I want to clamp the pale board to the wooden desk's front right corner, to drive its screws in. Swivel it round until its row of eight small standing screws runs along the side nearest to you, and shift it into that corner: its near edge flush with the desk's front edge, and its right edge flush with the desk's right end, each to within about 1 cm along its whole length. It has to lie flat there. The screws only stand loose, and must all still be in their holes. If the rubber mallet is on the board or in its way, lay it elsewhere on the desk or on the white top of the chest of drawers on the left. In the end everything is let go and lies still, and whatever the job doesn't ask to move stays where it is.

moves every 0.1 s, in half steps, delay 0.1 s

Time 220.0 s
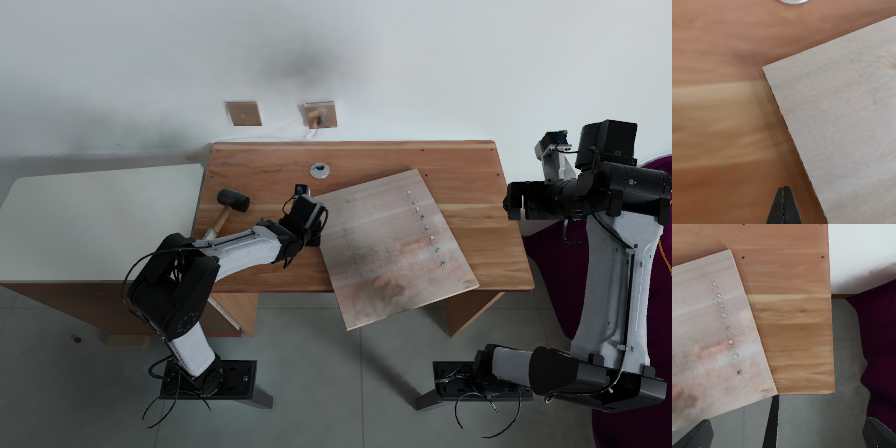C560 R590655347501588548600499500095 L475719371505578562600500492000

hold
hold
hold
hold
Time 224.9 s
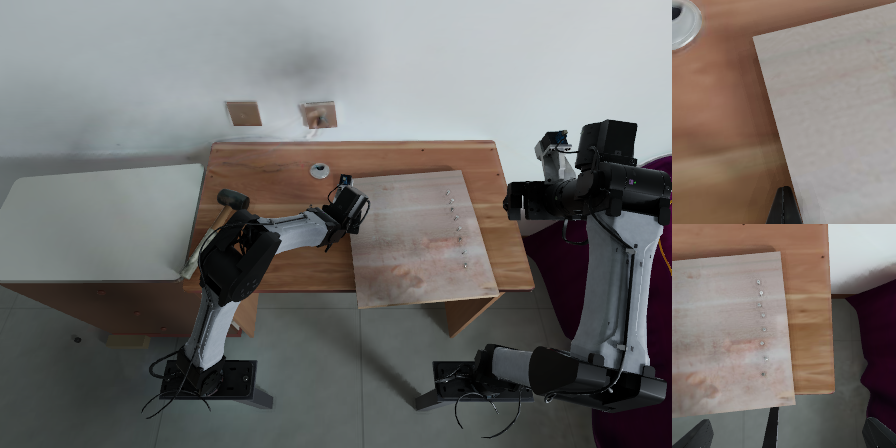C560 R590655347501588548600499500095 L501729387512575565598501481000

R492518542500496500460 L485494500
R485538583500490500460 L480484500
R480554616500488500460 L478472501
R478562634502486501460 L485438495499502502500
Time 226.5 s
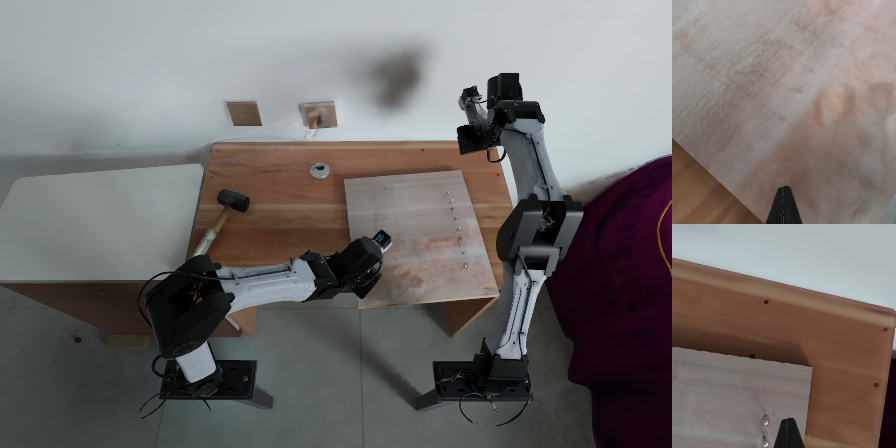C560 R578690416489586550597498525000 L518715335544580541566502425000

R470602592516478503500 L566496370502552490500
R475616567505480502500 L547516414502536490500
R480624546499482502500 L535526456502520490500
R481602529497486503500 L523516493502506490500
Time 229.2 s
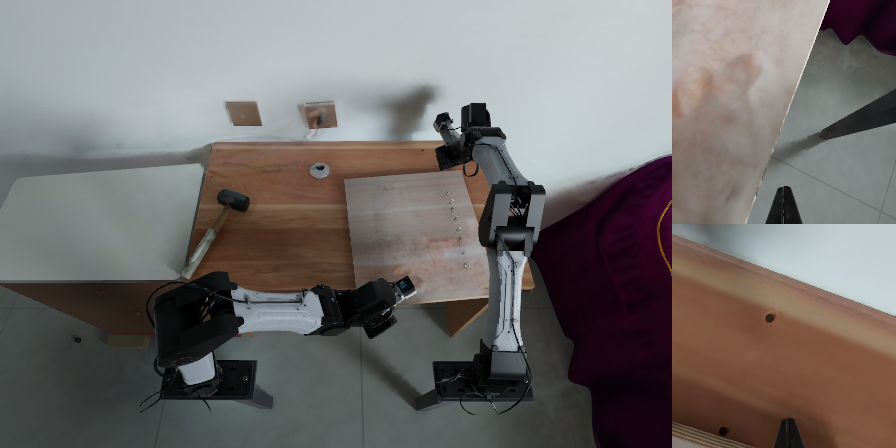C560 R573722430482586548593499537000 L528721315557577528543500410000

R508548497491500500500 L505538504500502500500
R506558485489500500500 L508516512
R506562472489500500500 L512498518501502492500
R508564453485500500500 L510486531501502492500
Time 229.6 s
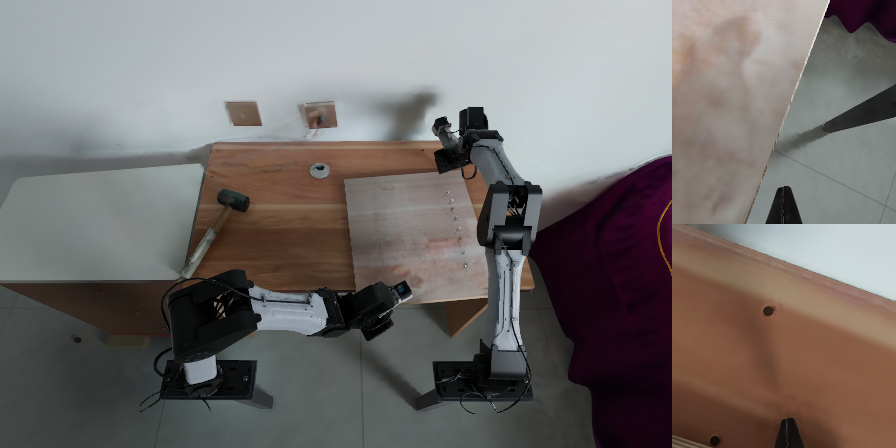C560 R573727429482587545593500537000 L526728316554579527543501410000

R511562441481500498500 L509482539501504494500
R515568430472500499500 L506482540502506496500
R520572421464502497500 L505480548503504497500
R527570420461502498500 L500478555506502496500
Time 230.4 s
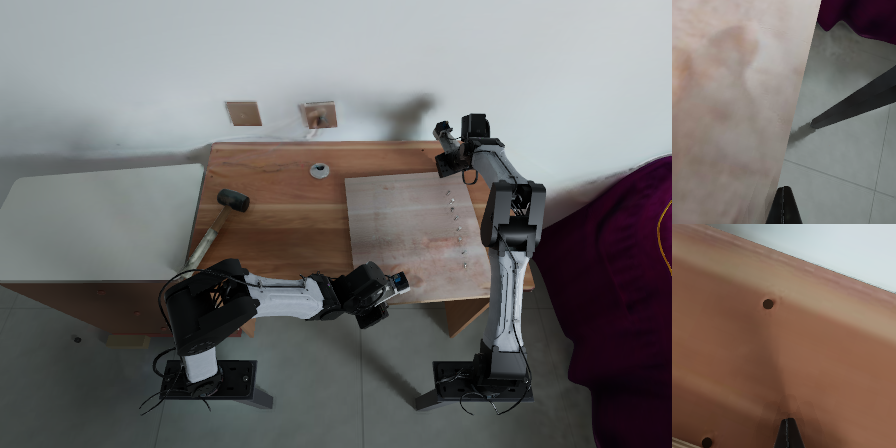C560 R575728429479585549592500538000 L525727319560579513531493405000

R563566412460502497500 L466462612516508498500
R566568409459498499500 L463458624519514497500
R566570405458494501500 L463454628519518495500
R562568399457486503500 L463470624528518495500
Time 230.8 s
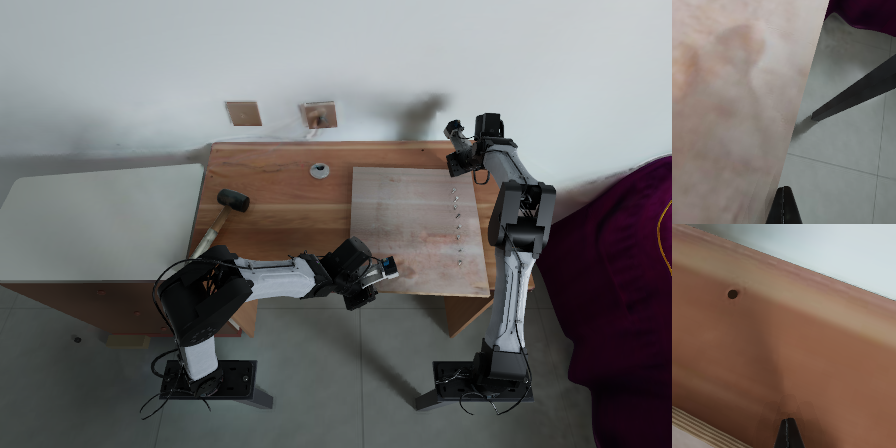C560 R583727429479584550592500539000 L519726329560580506522491403000

R557574392457480503500 L458496615537516495500
R543578392456482505500 L465508594538510497500
R539578386458478506500 L469512585529508500500
R550578378458476506500 L474510565515510500500
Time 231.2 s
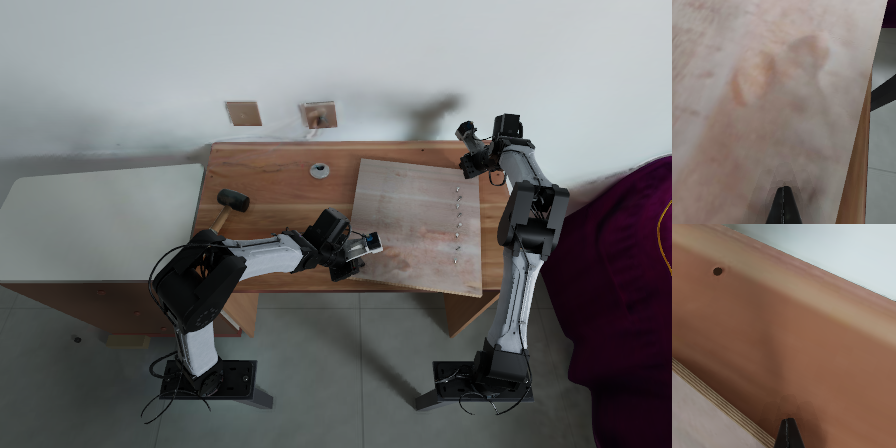C560 R589726427474583550589500546000 L512724345563577513519502402000

R545578382458482506500 L481512544508510501500
R548578371456480507500 L475510552503506503500
R530576378454486506500 L483514528500506504500
R527574365453482508500 L479514539498506505500
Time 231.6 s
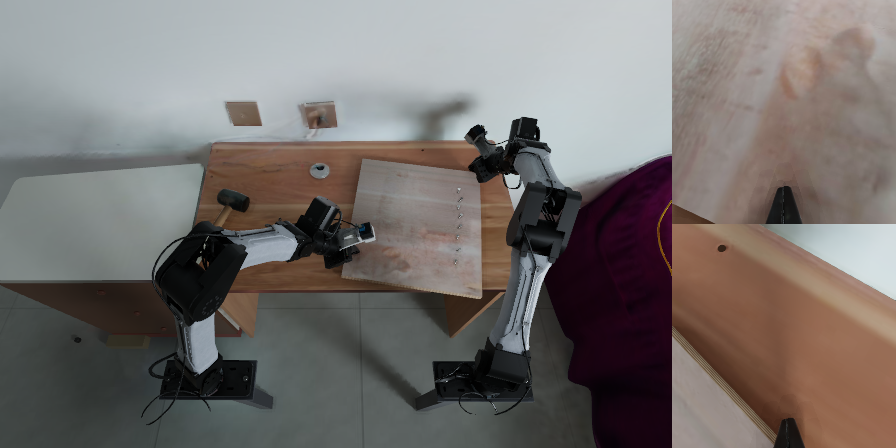C560 R596725424467580549582499557000 L509724356565574517515509402000

R519574373451488507500 L484516521496504505500
R521572363450486509500 L479516528495504507500
R514572370450492509500 L484516512493504506500
R514572364450488509500 L480516522493504506500
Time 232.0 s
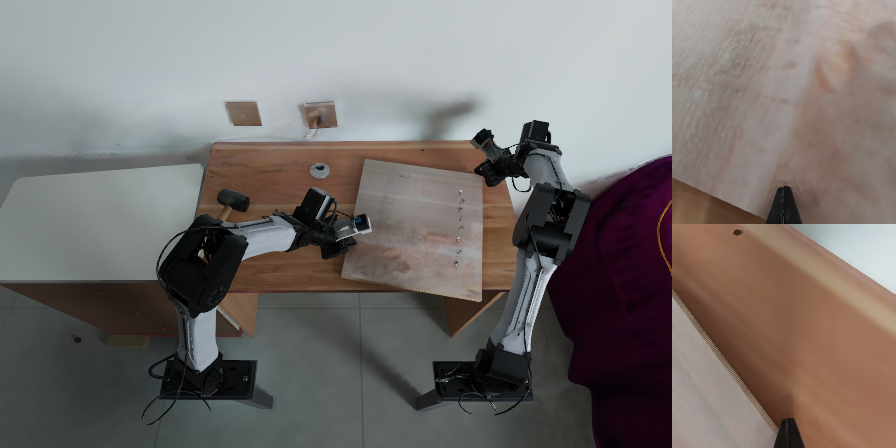C560 R599725421462579548576497564000 L507724361566573517514511402000

R509572371448492508500 L484516512493502506500
R509562395456496505500 L483518495488502508500
R510552423462500501500 L485520476485504509500
R511546441468502499500 L486520468483504510500
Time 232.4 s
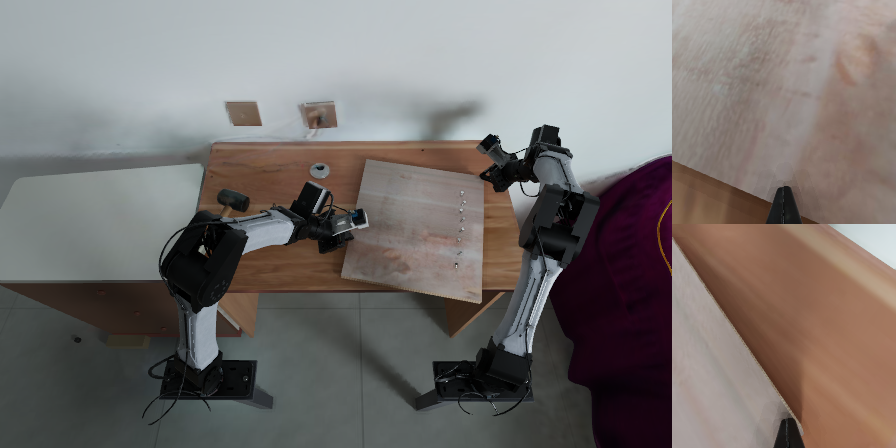C560 R602724416459579545573499568000 L506724365567573517513511401000

R513538451472502499500 L484520462481504509500
R515538461477502498500 L483520460479504508500
R516536470481504498500 L484518458479504508500
R514534478486504498500 L483518455478504510500
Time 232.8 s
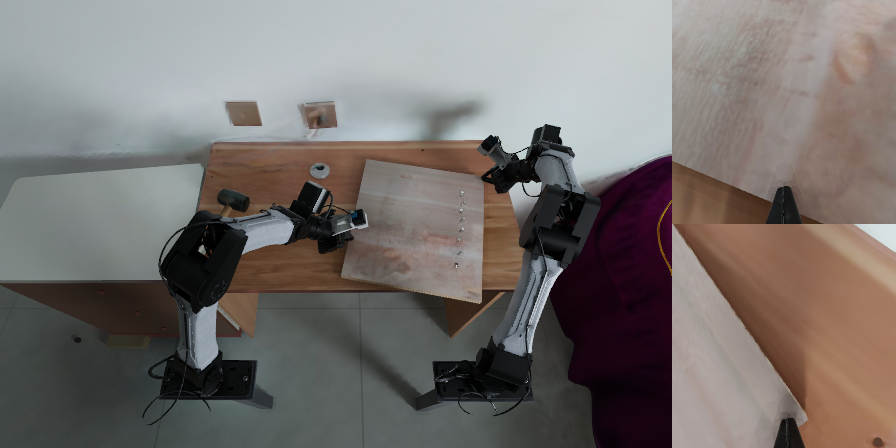C560 R603724414460582542573501568000 L506724364567573516512511401000

R514532482488504497500 L483518453478504510500
R517528486488504497500 L482516451476504509500
R519526491491504496500 L482516451476504509500
R517526490491504496500 L482516451478502510500
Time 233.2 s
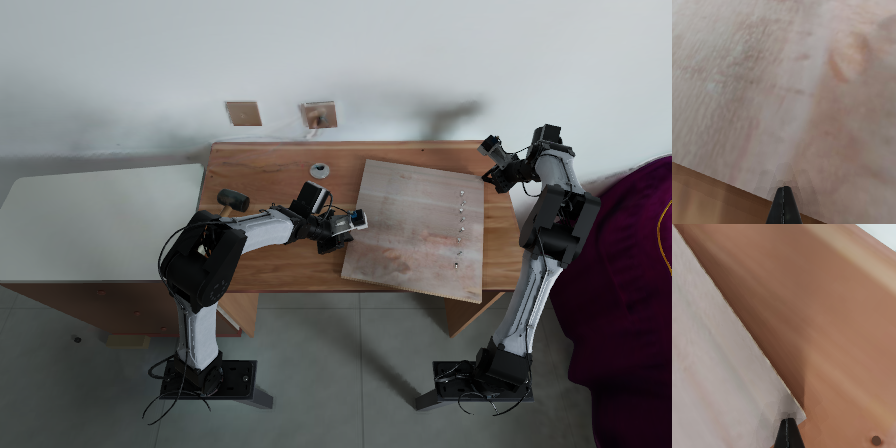C560 R603724414461582542573500568000 L505724363567573514511509401000

R515526487490502498500 L483516455478502510500
R511526485491502500500 L484514458481502509500
R509528484491502500500 L485514459481502509500
R507528484491502500500 L485514459481502509500
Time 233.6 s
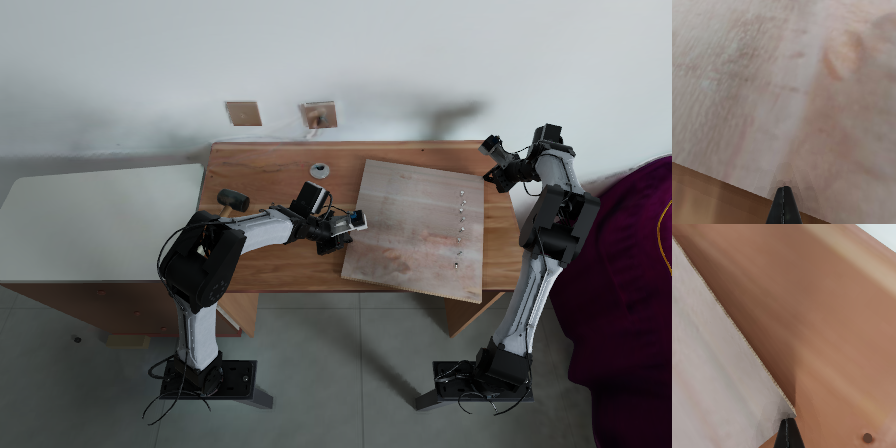C560 R604725414462582542574499568000 L505724363566574513511508401000

R500500500500500500500 L500500500500500500500
L500500500
hold
R502502495
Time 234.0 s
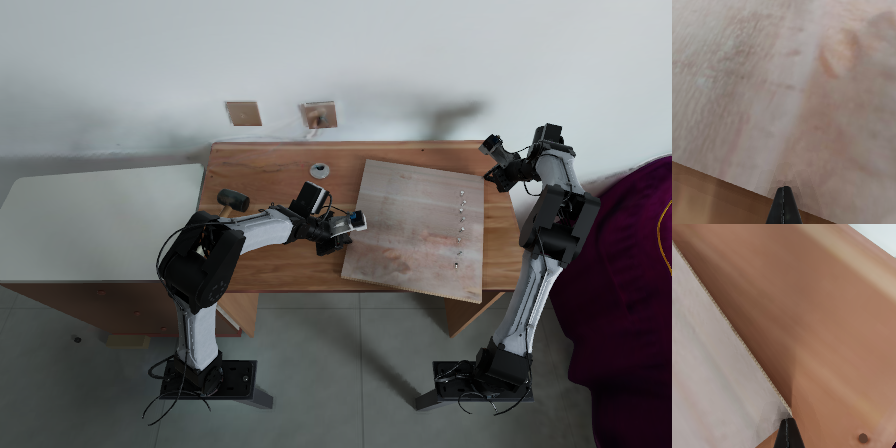C560 R605725415463582543574498568000 L505724362566574512511507401000

R502504495
R501502494
R501504494
R500502496
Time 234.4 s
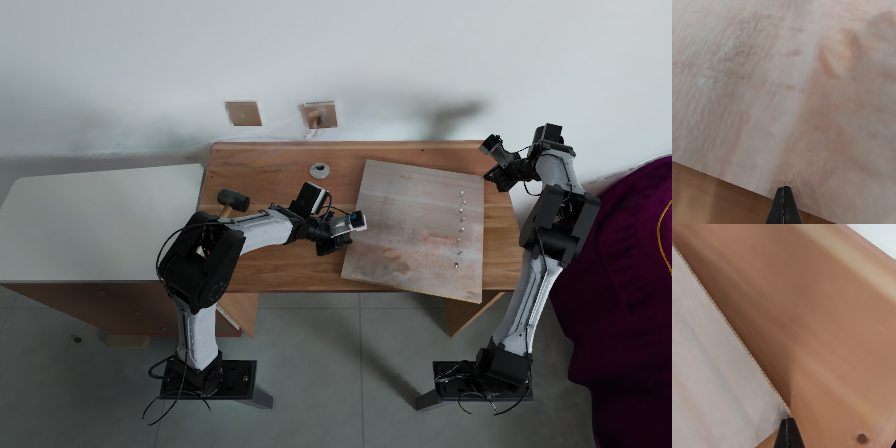C560 R605725415463582543574498568000 L505724362566574512511507401000

R498502495
R499502497
hold
hold
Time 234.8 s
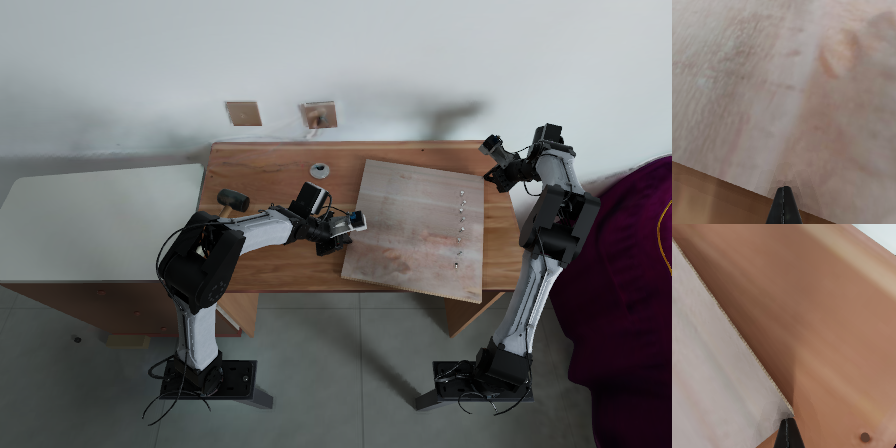C560 R604725415462582543574499568000 L505724362566574512511507401000

hold
R501504498
R501504498
R500492500 L500490500
R500480500 L500478500
R492468508504500502500 L503462479495484502500
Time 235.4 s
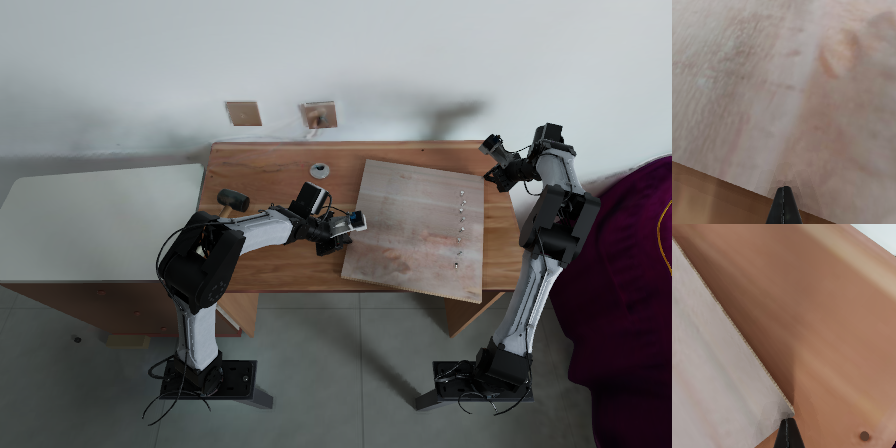C560 R604724415462582542574499568000 L504724362566574512511507401000

R482464516506498501500 L505448459493468501500
R465472530509496504500 L511448426493446501500
R449472545515496506500 L525448408496432498500
R435484559516496507500 L532458407500420496500
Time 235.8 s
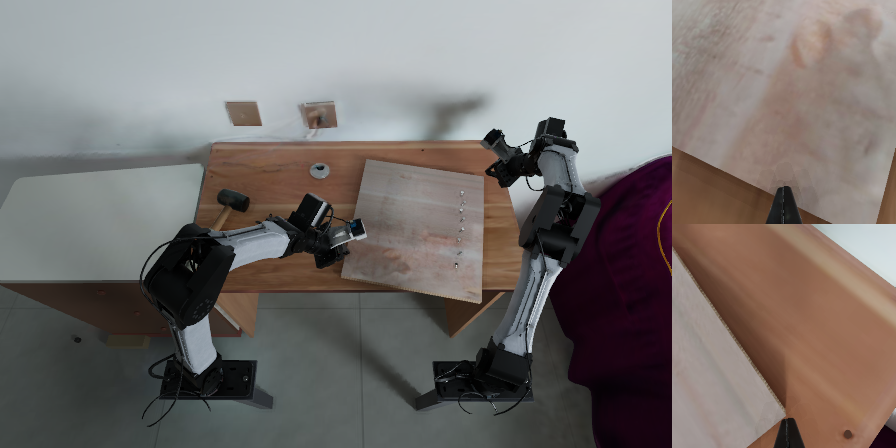C560 R604720417463581545574496568000 L503723350560579515523501403000

R427500562516496509500 L531462420501410494500
R443512554514498508500 L523472458505422489500
R464514541512500507500 L518478488508436486500
R483504528511500505500 L511476520511454485500
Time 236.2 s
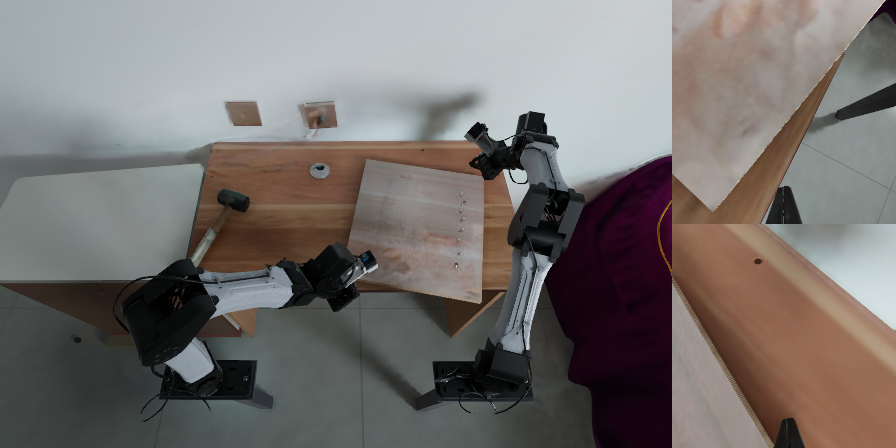C560 R594721424460578548571495570000 L506723329549583527549499413000

R493496521509500504500 L513468530511468485500
R496496514507500503500 L519462530511482485500
R496498509 L524462524511490485500
R496496509 L526462520511494485500
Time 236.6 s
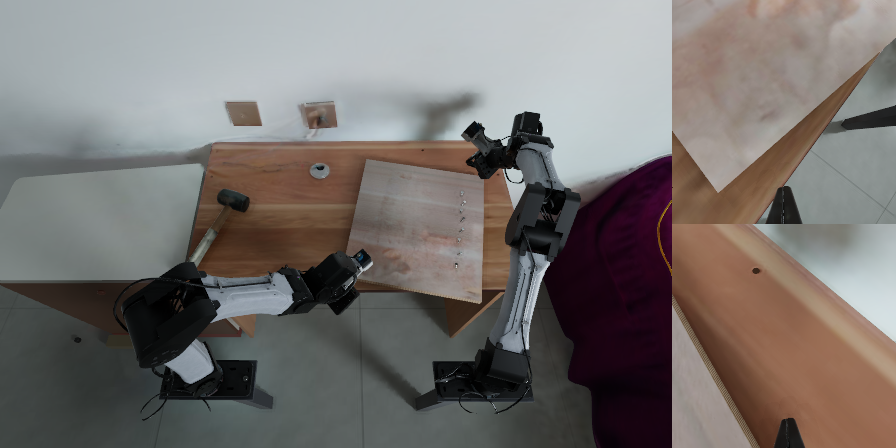C560 R592721426459577549571493570000 L504725330544583535562500421000

R494498508 L526462520511494485500
R496500505 L523466517510496487500
R497502503 L520470513509498491500
R498504499 L516476509505500493500
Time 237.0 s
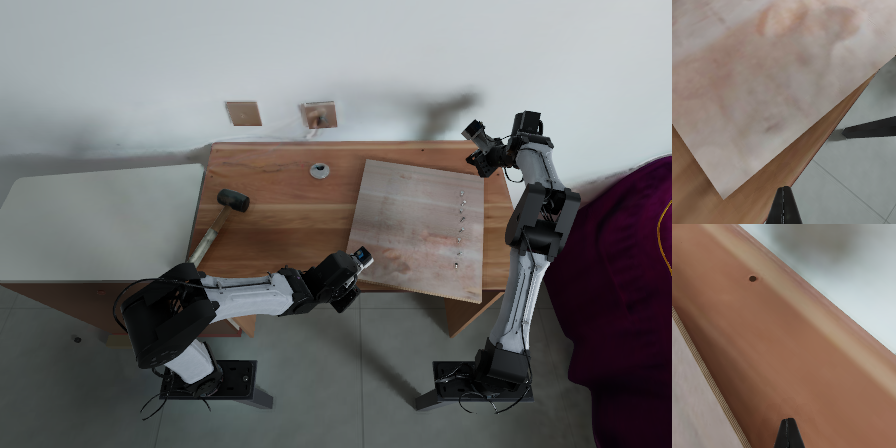C560 R592720428459575551572492569000 L506723332546580538564500423000

R499506497 L510484507
R500506496 L505492502
R500506496
R499504497
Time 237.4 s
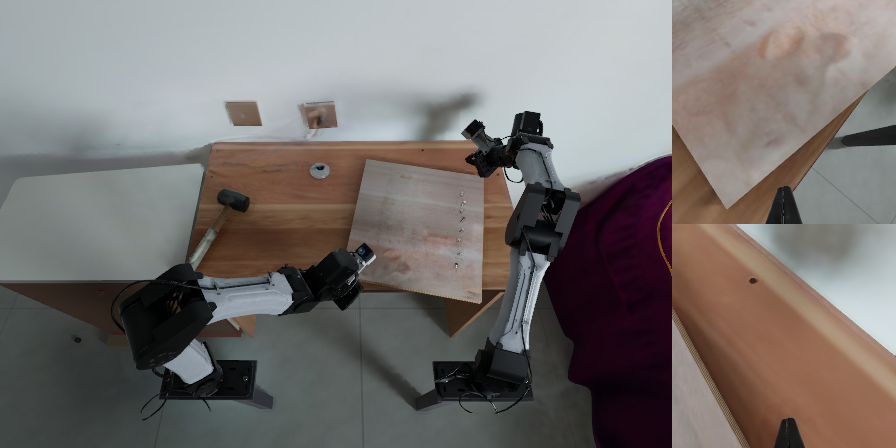C560 R592720428458575551572492569000 L508720333549578540564500423000

hold
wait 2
R504512500496500500500 L501516498
R505528498 L501534498
R506540496484500502500 L503546499
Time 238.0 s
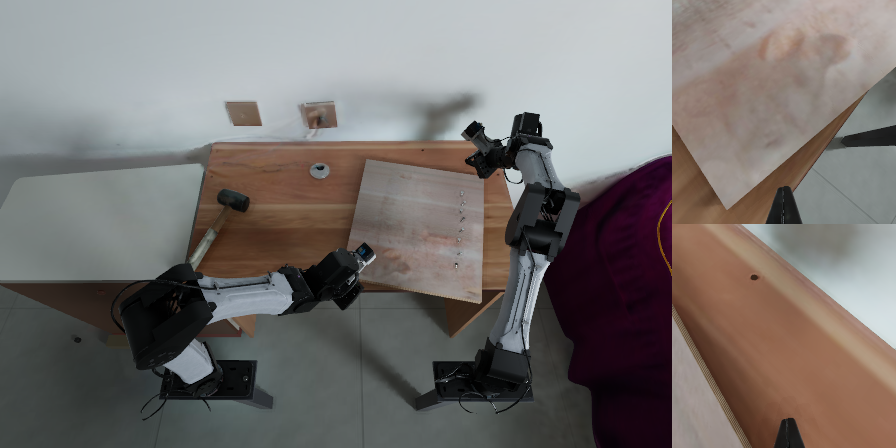C560 R592722427458575551572493569000 L508720333549577540564500423000

R503542493477500503500 L499560497
R503538484478500501500 L489570495495500507500
R500540465480500500500 L483572495493500510500
R500550445477502498500 L483560503496498509500
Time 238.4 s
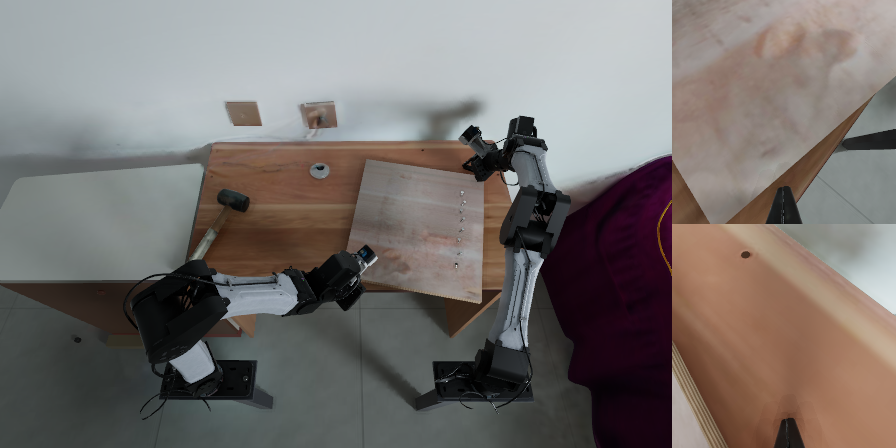C560 R592728428456577546572499570000 L509724334549577540564500423000

R502572426467504496500 L482550512499498508500
R503580423461504494500 L482542512501498507500
R506586417457504494500 L482532525504496506500
R509594410452504494500 L485526535507494503500
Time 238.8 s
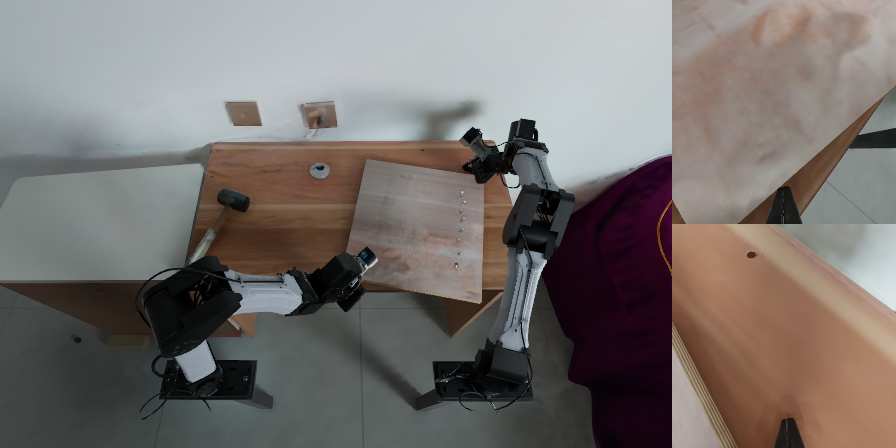C560 R592728427455576547572498570000 L510728334548578540564500423000

R513592407451504496500 L483526543507496503500
R514590404450504495500 L482522551507496503500
R519588397449504497500 L482518564508498501500
R526588391446504498500 L481518577510498502500
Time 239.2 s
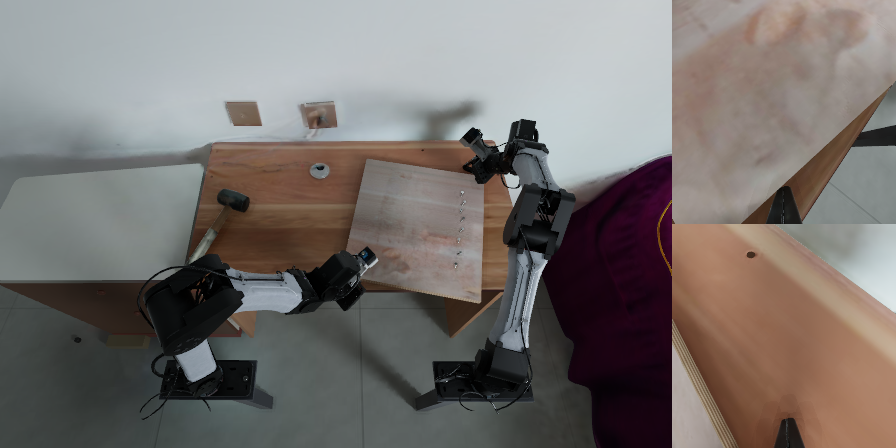C560 R592728427456576548572498570000 L510728335550578538561499421000

R531588380445504500500 L480516594510498502500
R525586384445502500500 L483518582512496503500
R522584376443502501500 L484520585512500503500
R514584384443502501500 L487522579512500503500
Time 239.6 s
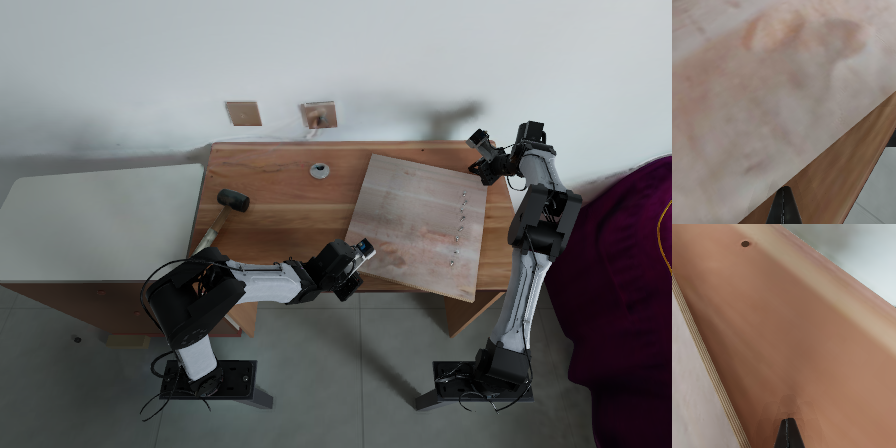C560 R596728425456576548572497569000 L509728341552577536559498419000

R518580370444490504500 L481522592512502503500
R505582375444490504500 L482520571511500505500
R496584380444492504500 L484514556509500504500
R498580370445486506500 L482516566509502504500
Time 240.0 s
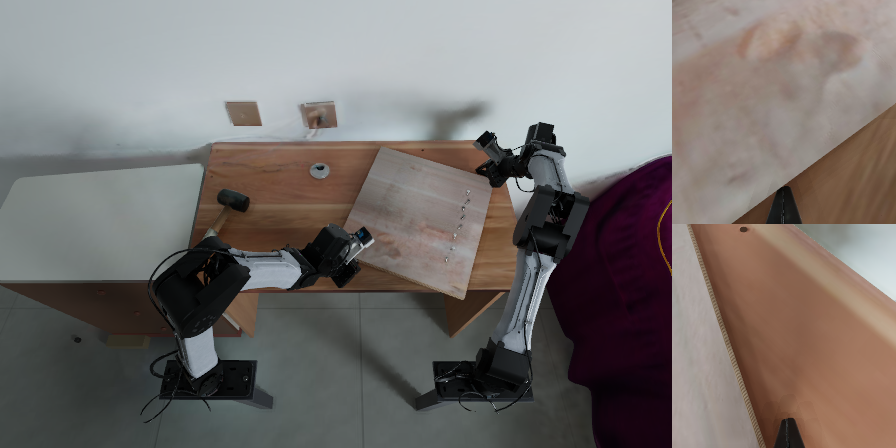C560 R601727423456576548570496571000 L508728349554576536556499417000

R495580373445488506500 L486516557509502504500
R492580374442490507500 L487514555509498504500
R487580381440496508500 L487512544509496504500
R489574366444486508500 L486512557509502504500
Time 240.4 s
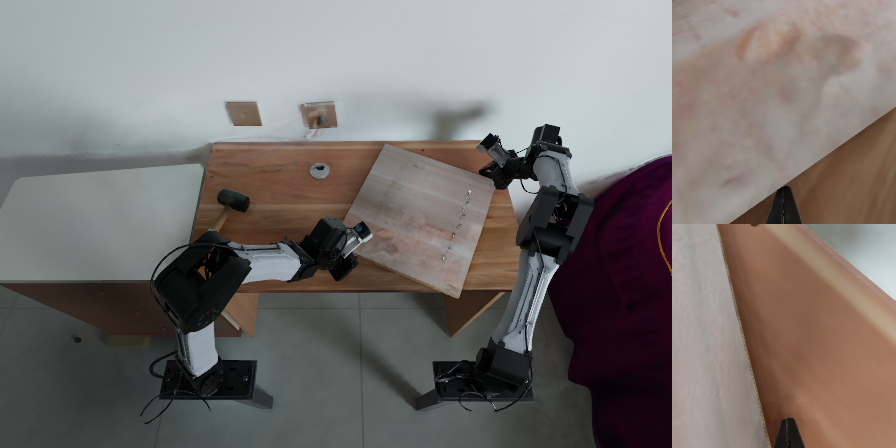C560 R603726421454575547566494575000 L508728352555576534553500415000

R488572368444488508500 L486512557507502503500
R487572372441492509500 L487512553508498501500
R489566357443484510500 L484516565510502502500
R484568364444486508500 L488512556508502501500
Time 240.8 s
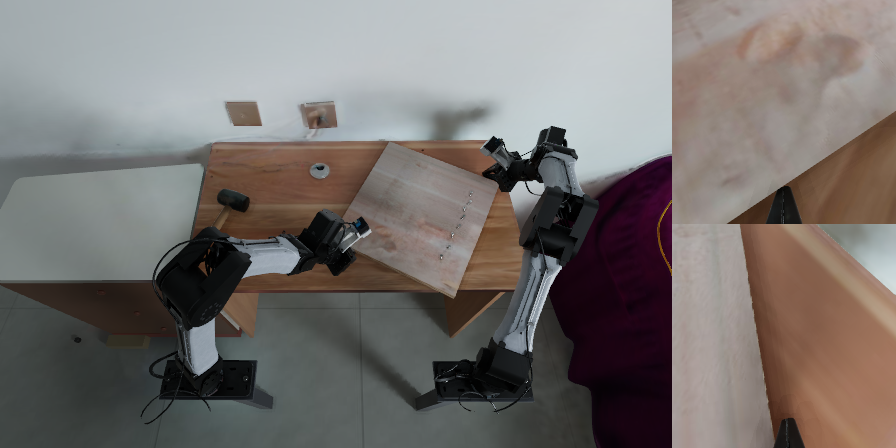C560 R605726418452575546562492578000 L507728355555577532551500414000

R481566369441490509500 L490512552508500501500
R482562357444484508500 L486514562511504500500
R478562368444486508500 L490510552509506500500
R481552354447478507500 L485510568509510500500
